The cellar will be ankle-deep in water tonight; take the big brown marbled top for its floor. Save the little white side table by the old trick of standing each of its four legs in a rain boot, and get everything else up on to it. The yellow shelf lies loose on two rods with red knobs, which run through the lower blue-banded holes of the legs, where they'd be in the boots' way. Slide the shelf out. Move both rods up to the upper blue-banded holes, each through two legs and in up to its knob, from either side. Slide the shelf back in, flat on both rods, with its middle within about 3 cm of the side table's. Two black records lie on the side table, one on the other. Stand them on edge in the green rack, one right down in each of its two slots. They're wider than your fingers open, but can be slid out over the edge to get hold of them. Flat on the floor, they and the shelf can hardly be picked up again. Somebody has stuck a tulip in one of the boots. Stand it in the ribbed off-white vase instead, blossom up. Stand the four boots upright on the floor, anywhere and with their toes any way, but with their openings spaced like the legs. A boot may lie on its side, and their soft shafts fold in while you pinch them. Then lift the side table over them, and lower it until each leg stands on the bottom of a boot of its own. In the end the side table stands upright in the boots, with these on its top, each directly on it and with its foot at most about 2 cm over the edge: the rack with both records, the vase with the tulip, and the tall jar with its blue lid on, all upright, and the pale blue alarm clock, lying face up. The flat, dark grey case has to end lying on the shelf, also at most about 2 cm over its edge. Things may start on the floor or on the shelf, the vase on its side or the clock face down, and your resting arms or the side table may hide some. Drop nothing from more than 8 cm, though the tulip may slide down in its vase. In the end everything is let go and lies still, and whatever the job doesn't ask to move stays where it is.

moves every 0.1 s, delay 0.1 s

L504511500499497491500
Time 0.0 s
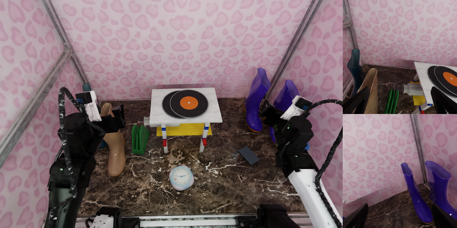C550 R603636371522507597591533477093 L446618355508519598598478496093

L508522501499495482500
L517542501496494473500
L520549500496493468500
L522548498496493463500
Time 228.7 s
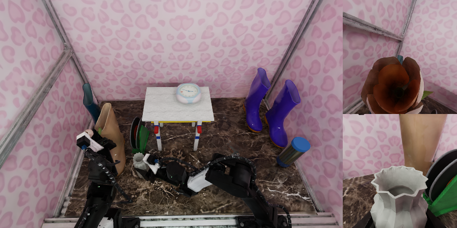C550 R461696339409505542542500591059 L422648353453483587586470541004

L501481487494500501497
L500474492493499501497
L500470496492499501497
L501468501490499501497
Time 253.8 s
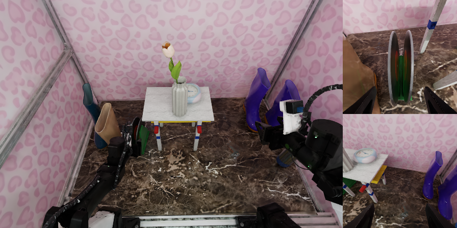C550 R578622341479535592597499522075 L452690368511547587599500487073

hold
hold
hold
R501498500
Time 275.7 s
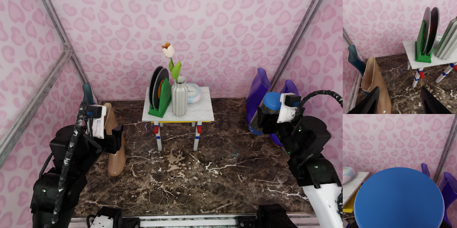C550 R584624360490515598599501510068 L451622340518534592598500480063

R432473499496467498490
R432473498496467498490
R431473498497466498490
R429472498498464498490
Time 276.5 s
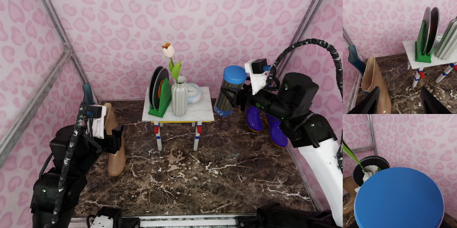C550 R545602366435515574575499566068 L451622340518534592598500480063

R447513521500475498490
R456510518501482500490
R464509510502488500490
R469508507502491501490
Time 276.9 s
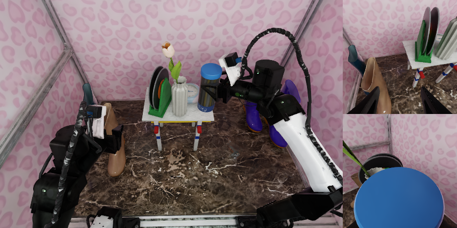C550 R530607376422519559561501580068 L451622340518534592598500480063

R477506503502493501490
R485504502502494500490
R491504501501495500490
R492505500500496500490
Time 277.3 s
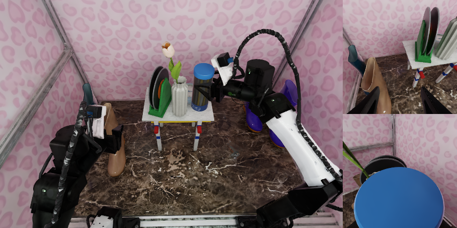C550 R526608377420518557558500582068 L451622340518534592598500480063

R492505500500496500490
R492505500500496500490
R492505500500496500490
R494505499499496499490
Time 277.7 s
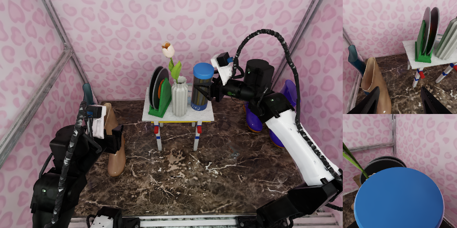C550 R525608377419517556557500582068 L451622340518534592598500480063

R496504498
R498502498
hold
hold
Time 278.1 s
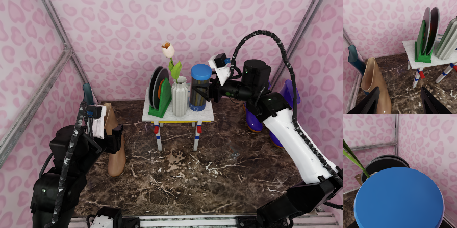C550 R523609377417518554554500584068 L451622340518534592598500480063

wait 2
R502505499500501501490
R502509500
R502516499
R503516497
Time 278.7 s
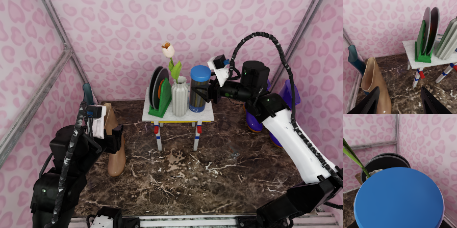C550 R523612378417519553554500584068 L451622340518534592598500480063

R505509496
R505500495503501502490
R505499496503501502490
R504503496
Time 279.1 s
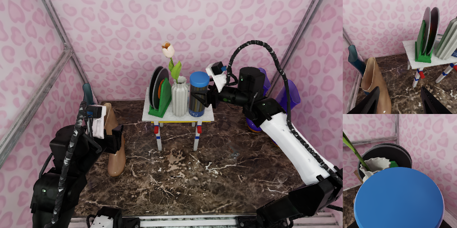C550 R523617378417520553554501584068 L451622340518534592598500480063

R504503496
R504502497
R504502498
R504502498
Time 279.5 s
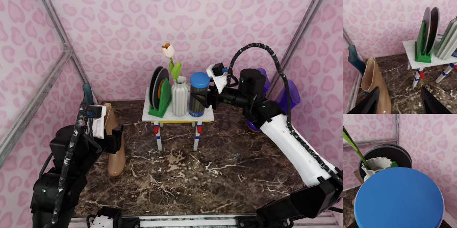C550 R523618377417518553554500584068 L451622340518534592598500480063

R504502498
R504502498
R504502498
R503502499
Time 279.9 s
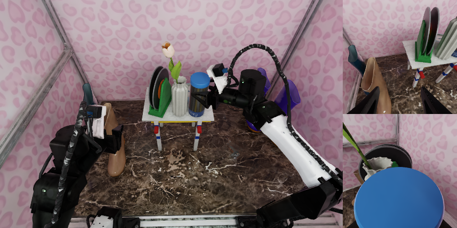C550 R523617377417517553554499584068 L451622340518534592598500480063

R502502500
R501502501
R501502500
hold
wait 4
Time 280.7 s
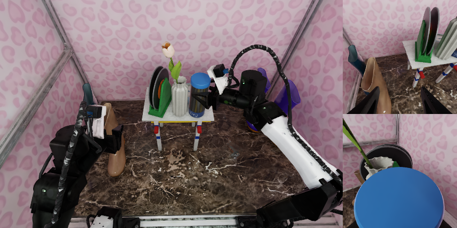C550 R524617376417517553554500584068 L451622340518534592598500480063

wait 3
R500502500499500500514
R500502500499500500514
R500502500499500499511
R499503501
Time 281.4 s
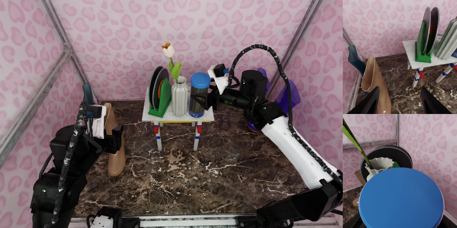C550 R524617376417517553554500584081 L451622340518534592598500480063

R499504502
R499504502
R499503502
R499502502
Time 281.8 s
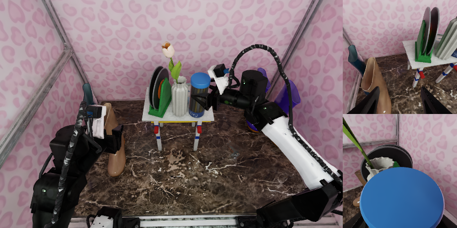C550 R524617376417517553554501584081 L451622340518534592598500480063

R510502493499499499500
R521501483499497499500
R534499475
R542496468500498500500
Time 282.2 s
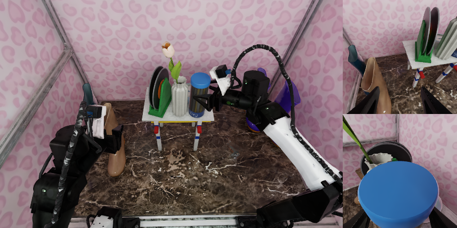C550 R527618374417519553554502584081 L451622340518534592598500480063

R546501484500503499500
R548510502498508497500
R551523525495514495489
R553533538493517494489
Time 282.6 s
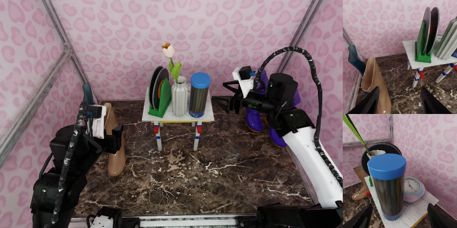C550 R544616371422518560561500579079 L451622340518534592598500480063

R554536544492519494488
R556537548492520494493
R558536548492521494490
R559531547493522494493
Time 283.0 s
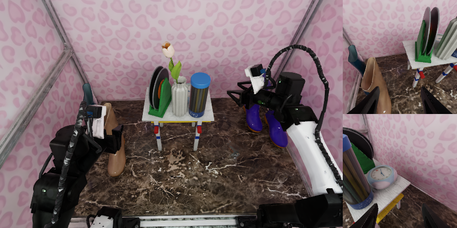C550 R562625385436527572576502565063 L451622340518534592598500480063

R560525547495522494490
R560521546496523494493
R562521546496523493490
R562521546496523493493
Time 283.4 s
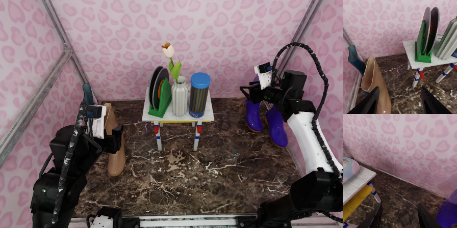C550 R581634399456536582589503546050 L451622340518534592598500480063

R563521547496523493490
R564522546495523494493
R564523545495524494490
R565524543494524494493
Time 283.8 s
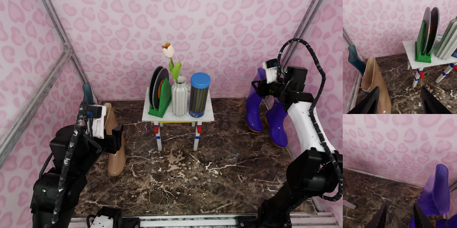C550 R599642414478543588597499525038 L451622340518534592598500480063

R563525541494523495490
R561525540494523496494
R550520534495519497494
R539516528497514498500
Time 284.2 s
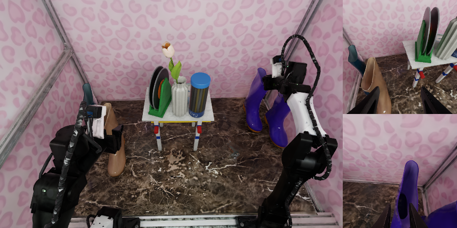C550 R617648428499548588600494505026 L451622340518534592598500480063

R524510515498509499500
R514506506499506500500
R508504502499504500500
R506503502
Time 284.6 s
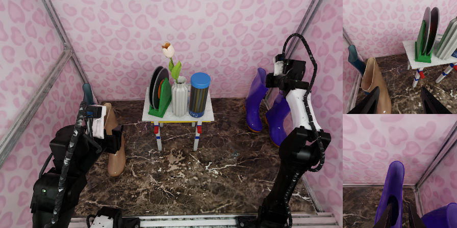C550 R624651433507549587600492497024 L451622340518534592598500480063

R505502502
R505503502
R504503502
R503504502
